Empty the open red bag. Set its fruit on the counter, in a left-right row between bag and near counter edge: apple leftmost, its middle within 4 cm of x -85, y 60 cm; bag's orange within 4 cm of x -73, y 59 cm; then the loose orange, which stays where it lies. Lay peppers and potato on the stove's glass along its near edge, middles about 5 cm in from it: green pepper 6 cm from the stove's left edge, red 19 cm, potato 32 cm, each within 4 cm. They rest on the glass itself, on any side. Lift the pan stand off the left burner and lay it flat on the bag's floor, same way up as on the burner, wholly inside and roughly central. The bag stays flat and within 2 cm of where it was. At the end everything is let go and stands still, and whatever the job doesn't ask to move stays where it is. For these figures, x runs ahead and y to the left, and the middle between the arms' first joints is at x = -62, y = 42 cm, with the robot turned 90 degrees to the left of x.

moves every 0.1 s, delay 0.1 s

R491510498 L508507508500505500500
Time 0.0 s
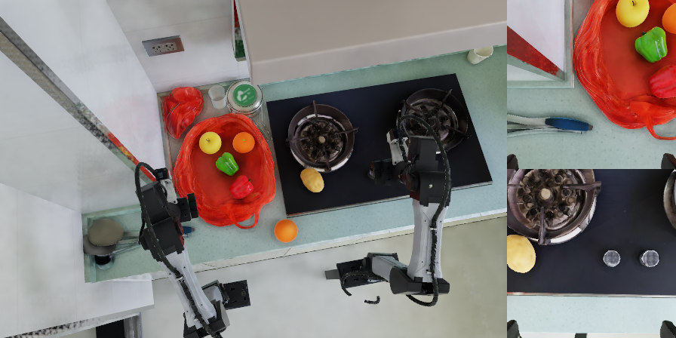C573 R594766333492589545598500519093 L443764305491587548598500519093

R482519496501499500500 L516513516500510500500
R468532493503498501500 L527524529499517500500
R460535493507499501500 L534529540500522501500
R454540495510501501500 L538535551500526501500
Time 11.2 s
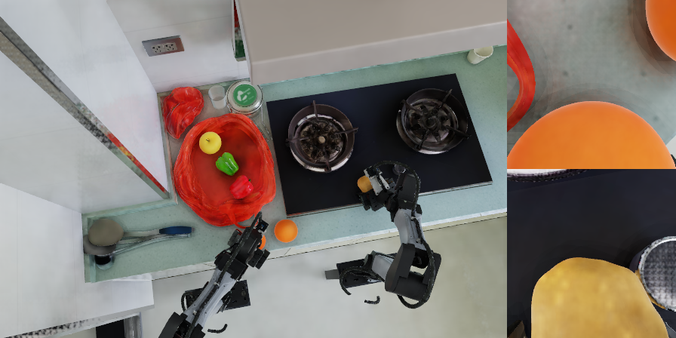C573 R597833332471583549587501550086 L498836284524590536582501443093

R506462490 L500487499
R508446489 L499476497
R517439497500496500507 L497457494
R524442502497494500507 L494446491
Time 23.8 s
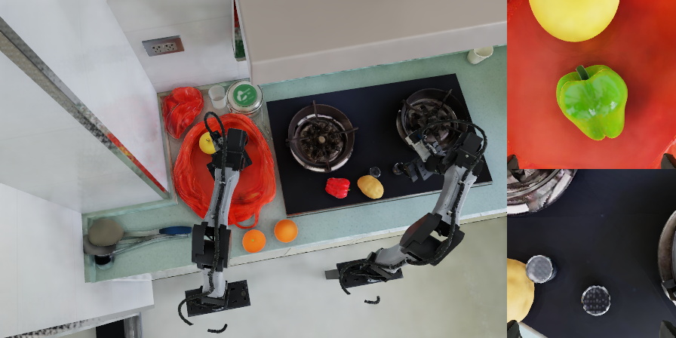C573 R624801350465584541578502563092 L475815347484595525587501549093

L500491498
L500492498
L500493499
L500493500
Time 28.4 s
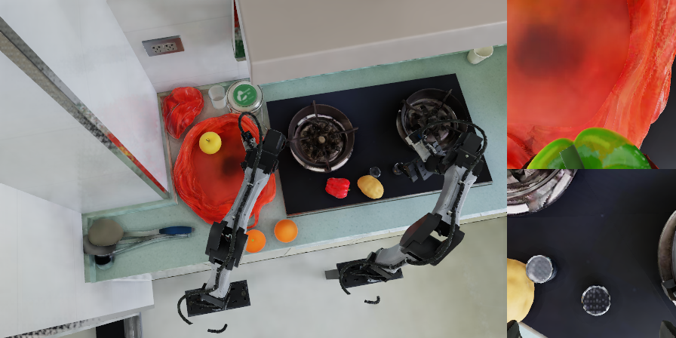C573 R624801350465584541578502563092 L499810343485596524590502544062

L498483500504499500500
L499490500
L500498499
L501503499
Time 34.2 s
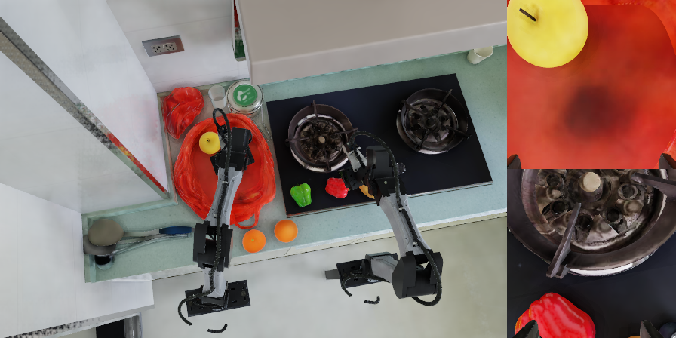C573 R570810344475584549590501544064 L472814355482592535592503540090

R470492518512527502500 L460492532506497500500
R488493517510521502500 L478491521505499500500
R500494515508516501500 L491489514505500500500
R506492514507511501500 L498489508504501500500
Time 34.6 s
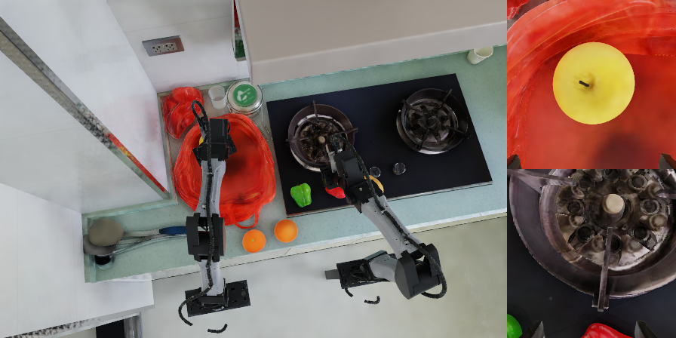C573 R561810345482581555595500531061 L462815361480591536590503543090

R506492512506508501500 L500489508504500500500
R504493510506505500500 L500489507504500499500
R503493510506504500500 L500489507504500499500
R502494508505503500500 L500490507504500500500
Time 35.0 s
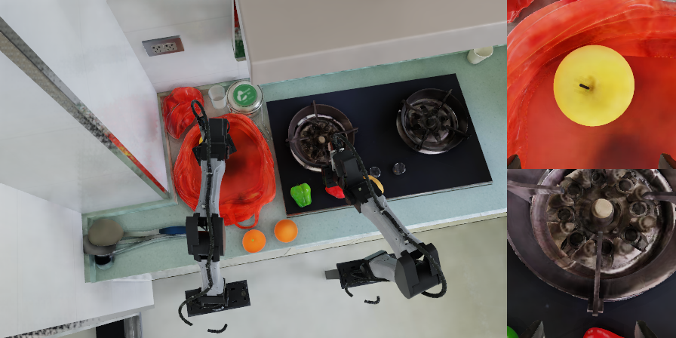C573 R562810346485580558597500525061 L462814361480591537590502543090

R501496505503502500500 L499493505
R501498502 L499495503
L499497501
L499497500
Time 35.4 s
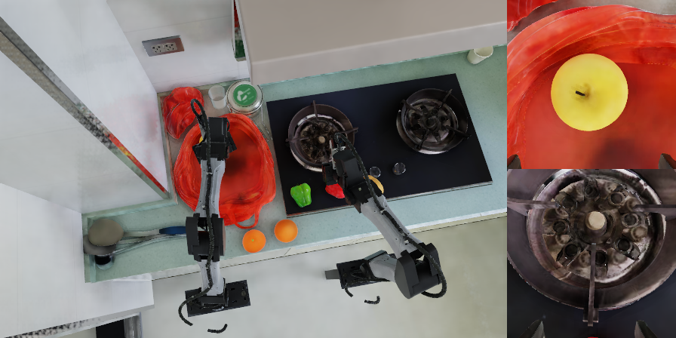C573 R562808348486578561597499523061 L462813363481590539590501543090

L499497500
L499497500
L499497500
L499497500
L499498499
L499498499
L499498499
L499498499
L499498499
L499498499
R498506511500501500500 L496507507
R497511523500502500500 L492517515
R495520535500504500500 L490530522
R494521544502505501500 L488544527
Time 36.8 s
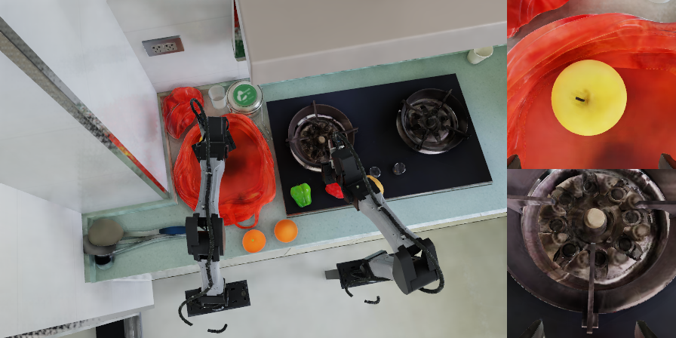C573 R562813350488580559598499522061 L461813365480589541590500543090

R494522541505504502500 L490557522497500499500
R495524536507504503500 L494561517497500499500
R496520528507503503500 L497550512
R497517522506502502500 L500543508
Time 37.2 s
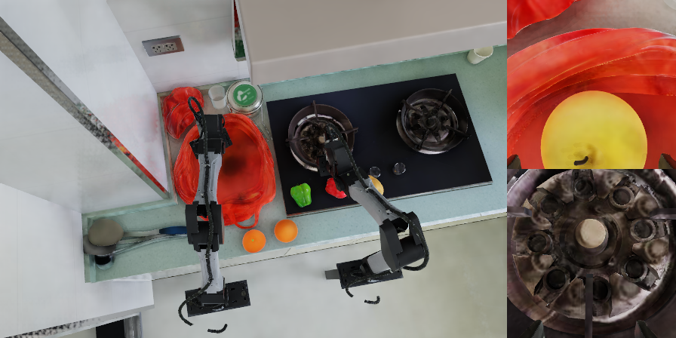C573 R560823359490581558598499519061 L457825371479589540590501544090

R499509515505502501487 L500534504497501499500
R500503511504502501487 L501528501497501499500
R501500508503502501481 L501525498496501498500
R502501507502501501487 L500523497496501498500
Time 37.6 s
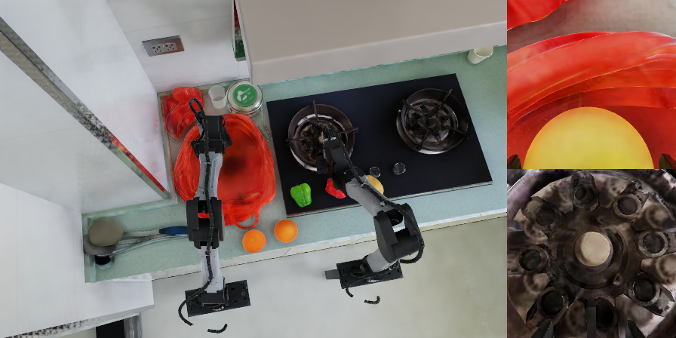C573 R559827362489579560598499519045 L457829373479588542590501543090

R502503505501501500482 L500524496495500498500
R502504504501501500488 L501525495495500498500
R501504503500501500470 L502522495495501498460
R501504503500501500475 L502515496497501499460
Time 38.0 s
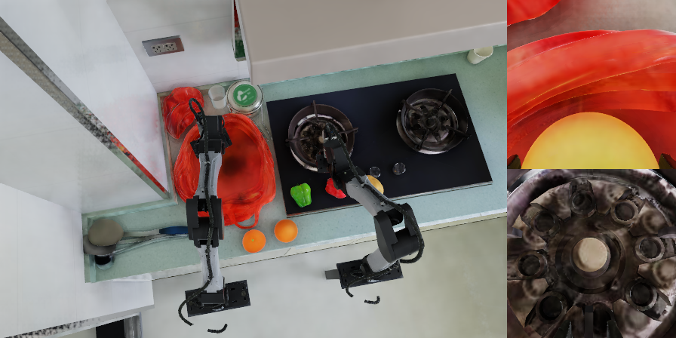C573 R560826363489578561598500519008 L457833373480589540590501543076

R501503502500501500492 L502507498498500499460
R501503502500501500493 L501507497498500499460
R501503502500501500493 L501507497498500499460
R501503502 L501506497498500500460
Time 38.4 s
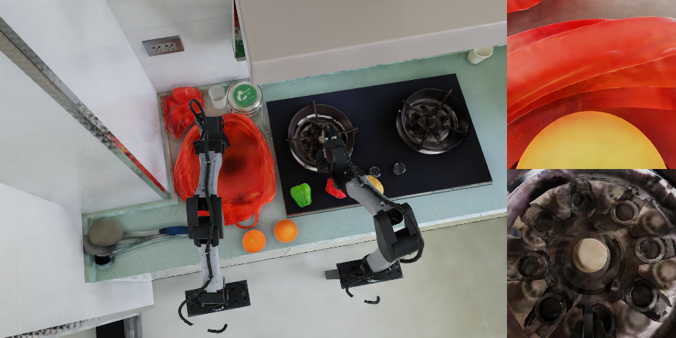C573 R560826363489578561598500518008 L457833373480589541590501543074

R501503502 L500506497
R501503502 L501506497
R500492505 L500492497
R500481507 L500479497
R500460507 L501457497
R500439506 L500435498
R500418505 L501420486
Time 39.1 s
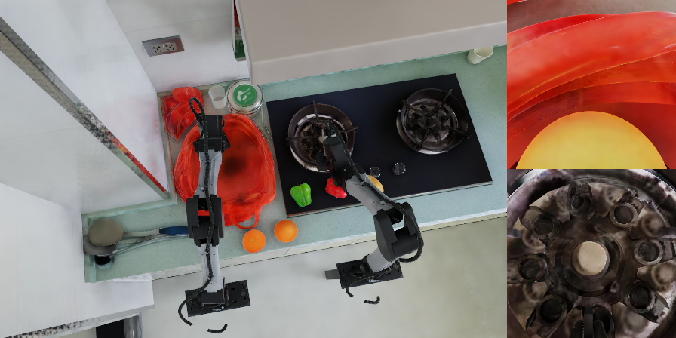C573 R560825363490581558598499518008 L457830372481591537590502543074

R499399507506500502493 L502415469503500500490
R498392509510500504493 L503432441
R496387513515500505493 L505440428504500501490
R494398517520500507493 L506451432507500501490
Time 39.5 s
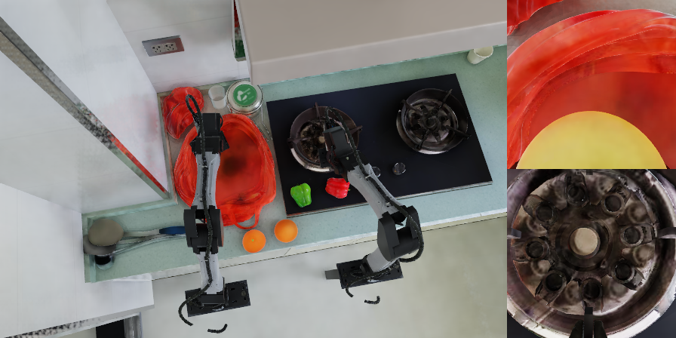C573 R561816360496589545598496518008 L458817361482593533591503542074

R493410521524500508493 L506458447509499501490
R492421522525500508493 L505464476511499501490
R492426522524500508493 L504468496511499501490
R491426524525500509493 L502470507511499501490
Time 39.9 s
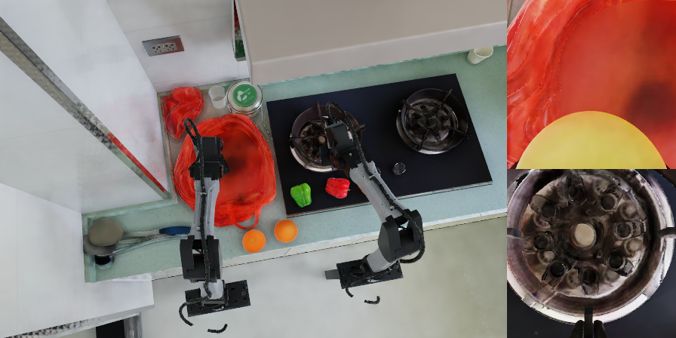C573 R562810359497591542598495518008 L459812342482594531590503543074

R490424527526500509493 L501472508511499502490
R490425528527500509493 L501472507510500502490
R490432526525500509493 L501472506510500502490
R493447521521500507493 L501473505509500502490
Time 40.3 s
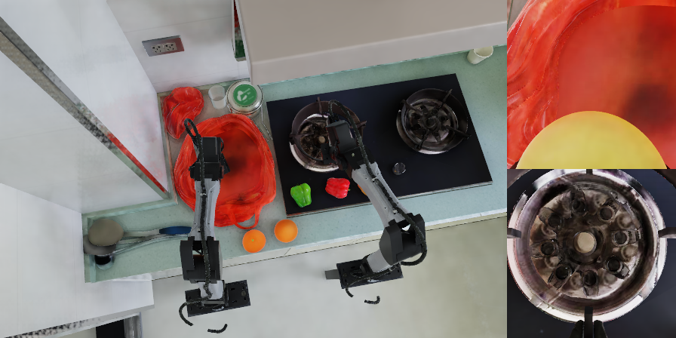C573 R561802360494587548598497518008 L460811343482593533590502543074

R494467517515500505493 L499479504507499502490
R496485513509500502493 L498488503504499501490
R497497509504500501493 L499497502
R499501507
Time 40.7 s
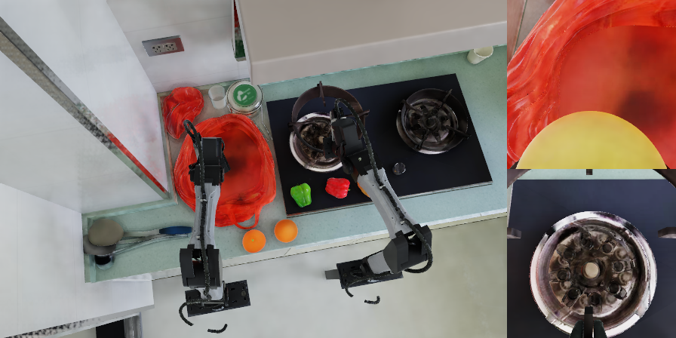C573 R560792364490580559598500518008 L460805344481590539590501543074

R499501506
R499501505
R499502504
R499503503
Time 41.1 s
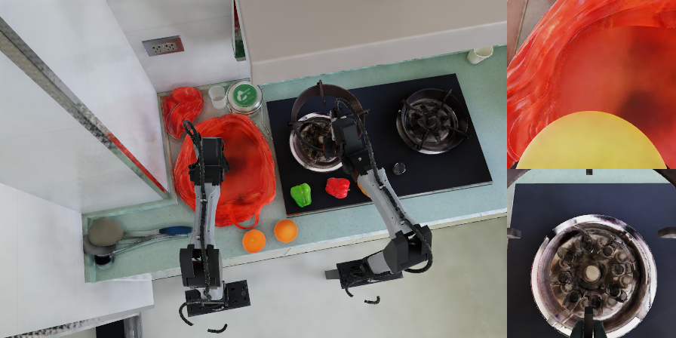C573 R560791365489579560598500518008 L460805344480590539590501543074

R499503503
R499503503
R500503503
R499502503
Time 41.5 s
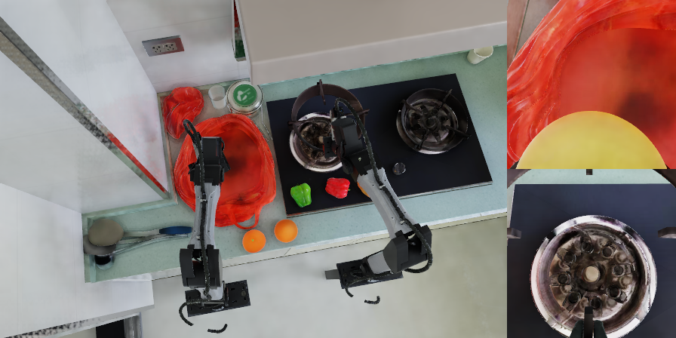C573 R560791365489579561598500518008 L460805344480590540590501543074

R499501502
R499499502
R500498502
R500498502
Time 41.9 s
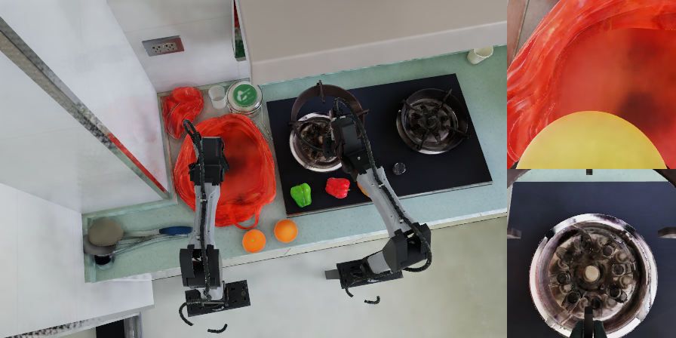C573 R560792365490579560598499518008 L460805344480590540590501543074

R499498502
R499498502
R499498502
R499498502
R499498502
R489498499501499500493 L501505484
R479498497501497500493 L502508468
R462498493501492501493 L504513444499502500490
R446497489501486502493 L506508430
R432495486501481503493 L507505426504503500490
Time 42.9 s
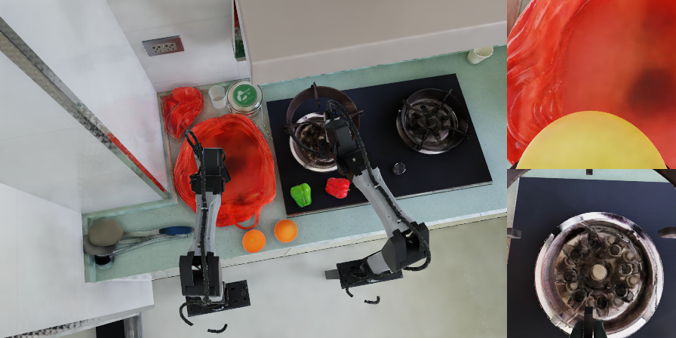C573 R554793363489580559597497522008 L461810333481591536590502543074

R425492486502478503493 L507506425505503500490
R421490486502476504493 L506513424503503500490
R420490485502475504493 L505517424
R421490484501475504493 L504527428501502501490
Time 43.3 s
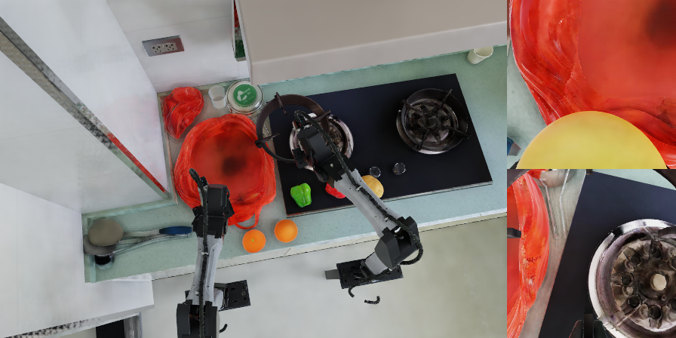C573 R532794357476580555590497543008 L464813308483590540592500539074

R422491483501475504493 L503537429
R422492481500475503493 L500547445497501501490
R423492479500474503493 L497550461497500501490
R429493478499476503493 L496543479498499502490
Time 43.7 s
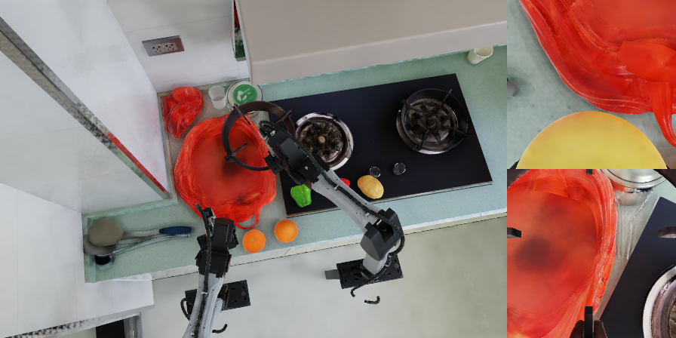C573 R507793352462578549577497564008 L467823288485589542594499535074

R437494477498477502493 L497533492
R453495479497481501493 L498519501503499501490
R466496482496485501493 L498513504504499501490
R482496486496490501493 L498509502
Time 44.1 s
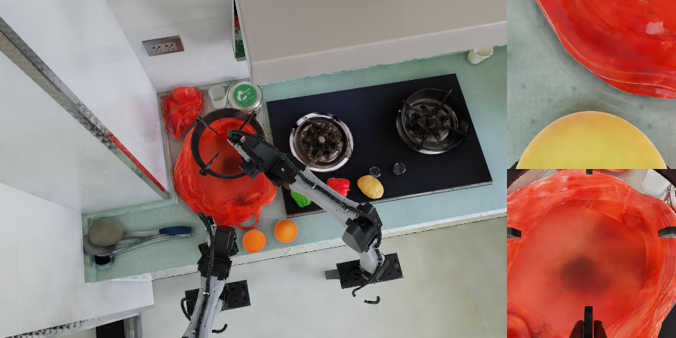C573 R487792348451577541562497579008 L467833285485590540594500535074

R493496488496494501493 L497508499
R498495491496496501493 L497508496499499501520
R499494492497497501493 L497508494498499501520
R498493493497497502493 L497508493498499501518
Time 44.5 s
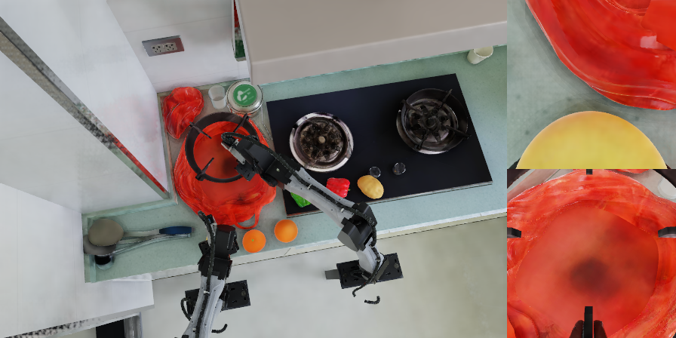C573 R485793346451578538558497581008 L467833286484589542593499536084

R497493493498497502493 L497507493
R497493495498498502493 L497505494
R497495495498498502493 L498502497
R498496496498498502493
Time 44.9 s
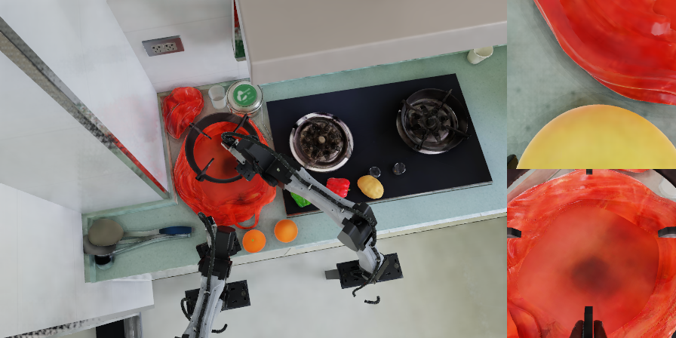C573 R485792345450578537558498582008 L467835285484590541593500536093

R499499497
R500500498
hold
hold
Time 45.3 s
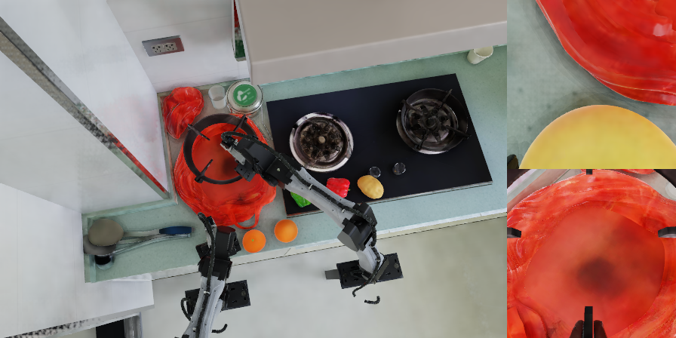C573 R484792344449578535556500583008 L467835285483590541593500536093

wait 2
R503513503 L500491497
R504527506 L501480495
R503547505 L503462491
R504558503 L505446491
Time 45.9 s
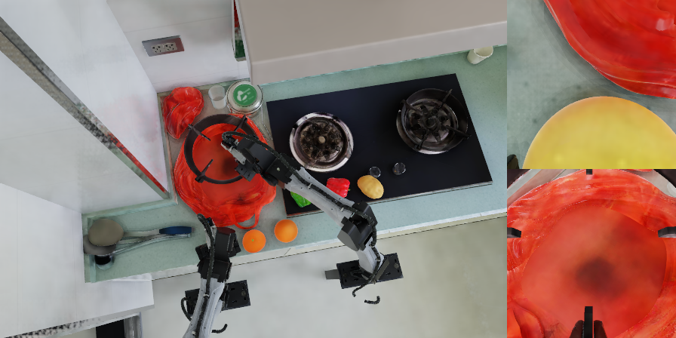C573 R485796345449579534556500583008 L467833284484590541593500536093

R501558501 L504438486
R496553502504499503493 L502438479496499501500
R491546505506499506493 L500449476494499502500
R488544508506499506493 L498457476494498502500
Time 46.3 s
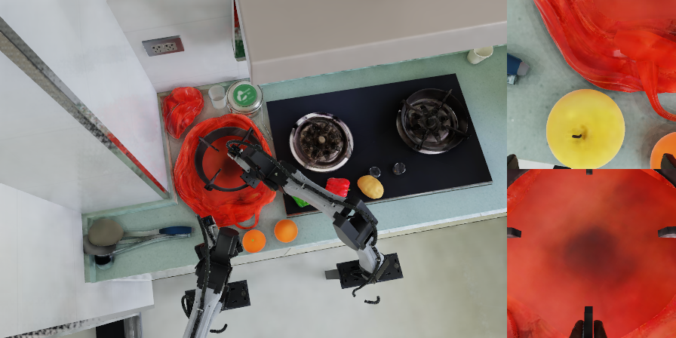C573 R489817344453582532557501582008 L470812283486588546594497535093

R489538507505499505493 L496477481494498503500
R493534504504499503493 L495489486495498502500
R497525500503499502493 L496498491496498502500
R498518499 L498498495
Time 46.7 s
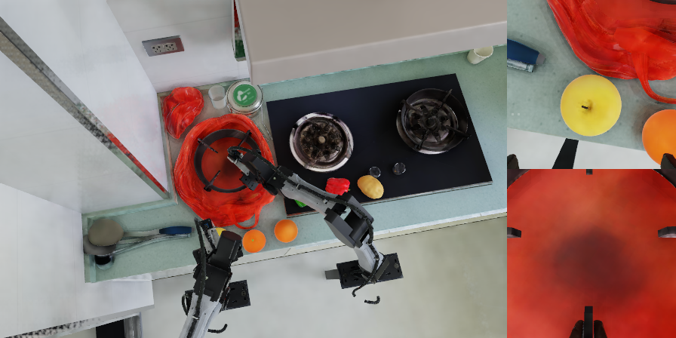C573 R487827345450580534557500582008 L469804278484589542593500536093

R498513500 L499497498
R498511500 L499496500
R499512499501500501527 L500496501
R500513498500500500527 L500496502
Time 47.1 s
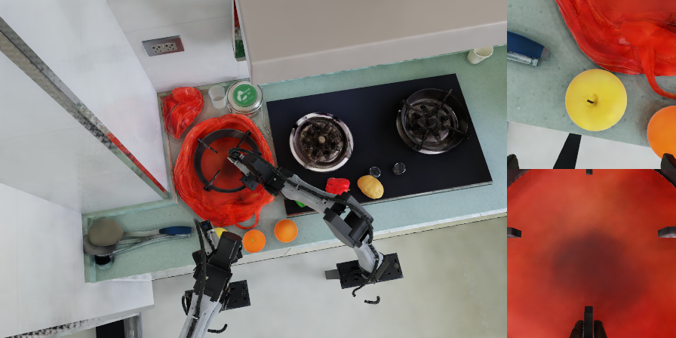C573 R485826346447577536557500583011 L469804278483589541593500537093

R505519494498500497520 L500498501
R520541482491500488500
R527557477486500483500
R528557477486501482500
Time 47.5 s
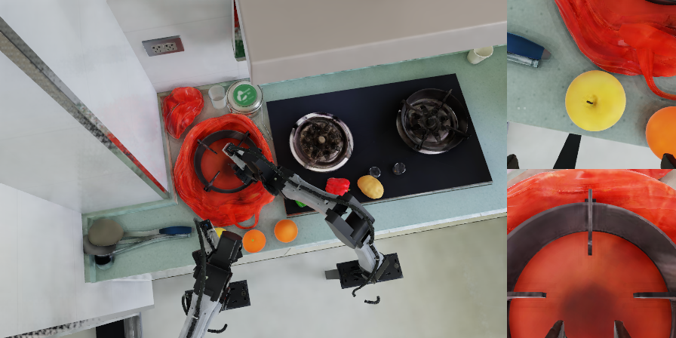C573 R479817351437564544556499583033 L469803278483589542593500537093

R531538475487501484500
R534518474489501486500
R542492469491501489500
R546461467494500492500
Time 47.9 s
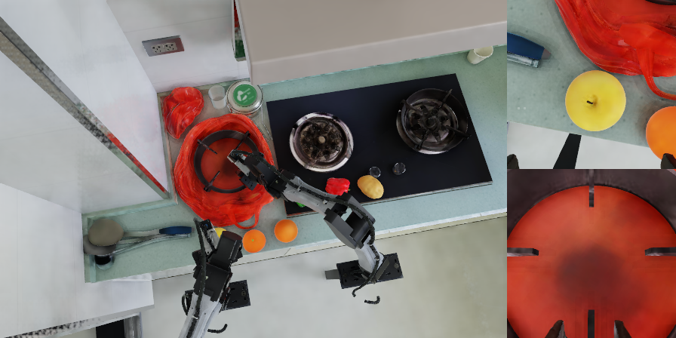C573 R486825346444573538556500583033 L469803278483589542593500537093

R546439467497500495540
R545436467497500495540
R543455469495500493540
R542475471492500490520
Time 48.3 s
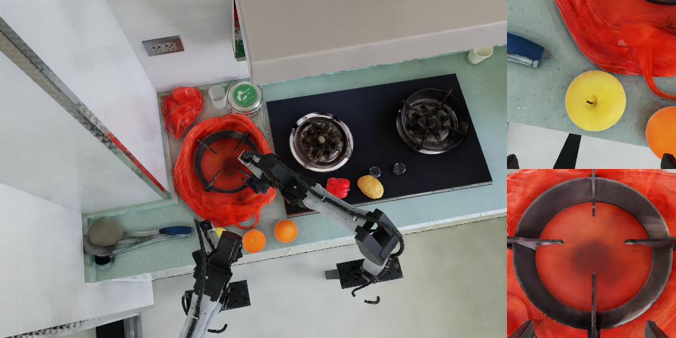C573 R495801339441569541556499583077 L469803278483589542593500537093

R532499477491500488510
R524510483491500489500
R516511487492500491500
R513508490494500493500
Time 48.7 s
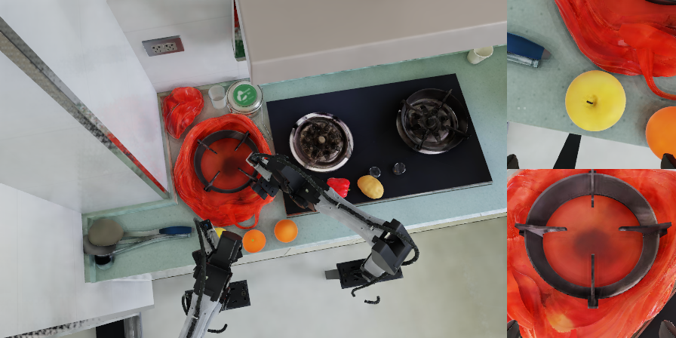C573 R501796335443572539557499582092 L469803278483589542593500537093

R512506491495500494500
R511505492495500494500
R510504493496500495500
R508502495497500496500
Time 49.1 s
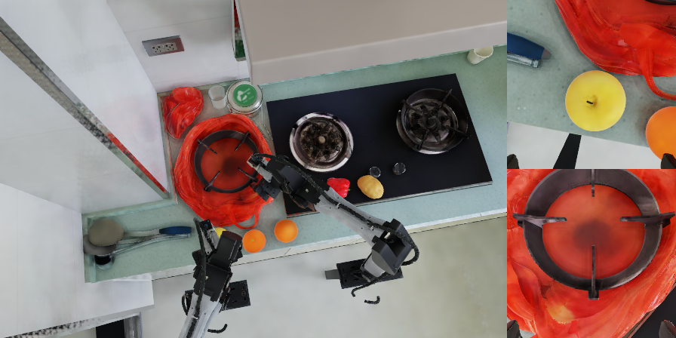C573 R503798334446575538557500582092 L469803278483589542593500537093

R506502496498500497500
R504501497
R502499499
hold
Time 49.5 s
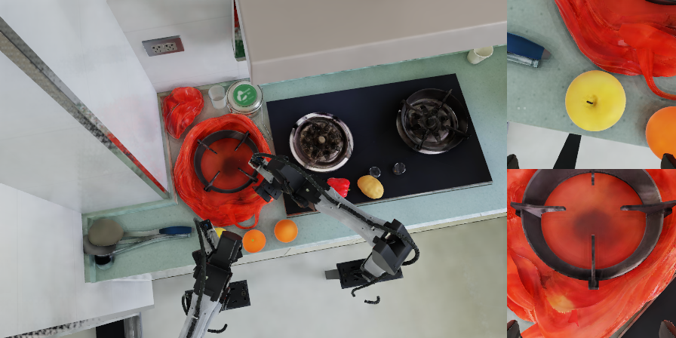C573 R504799333448578536557500582092 L469803278483589542593500537093

R499498501
hold
hold
hold
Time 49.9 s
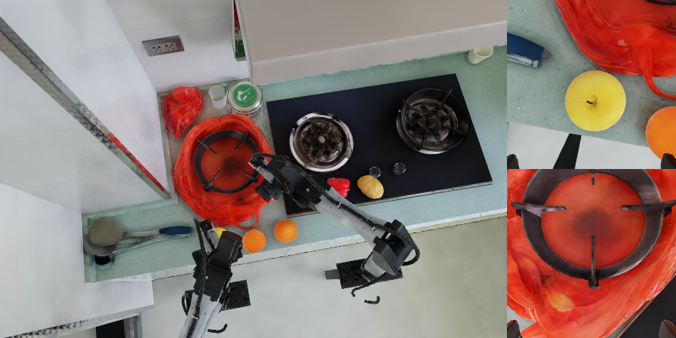C573 R505798332448578536556500583092 L469803278483589542593500537093

hold
hold
hold
hold
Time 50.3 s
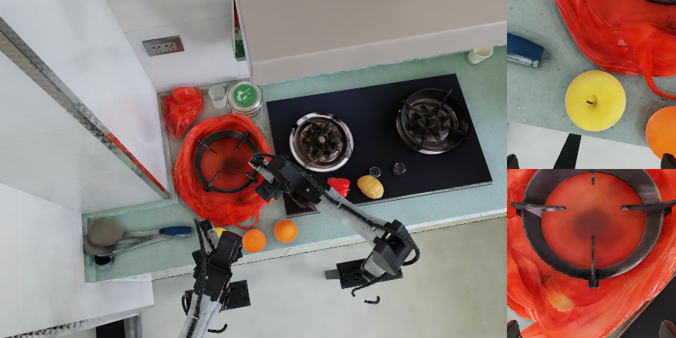C573 R505798332448578536556500583092 L469803278483589542593500537093

hold
hold
hold
hold
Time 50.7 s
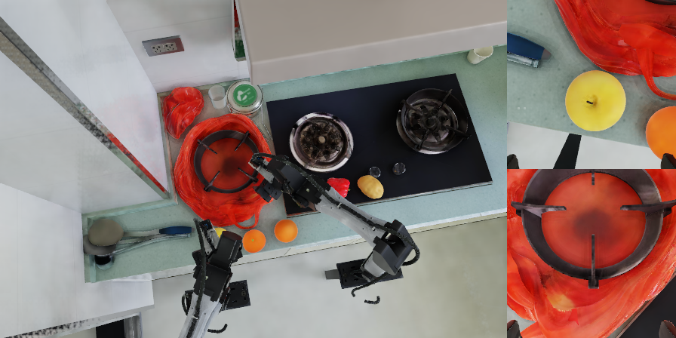C573 R505798332448578536556500583092 L469803278483589542593500537093

hold
hold
hold
hold
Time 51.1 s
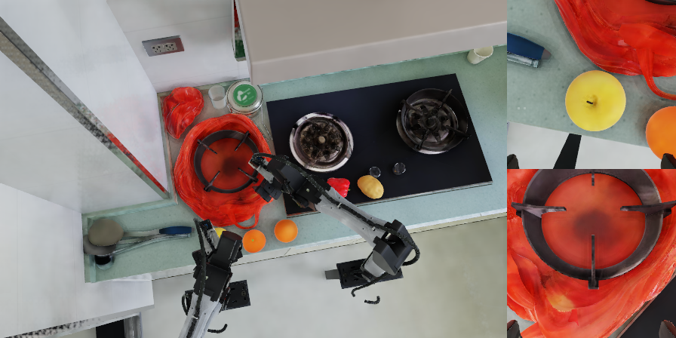C573 R504798333448578536556500583092 L469803278483589542593500537093

done
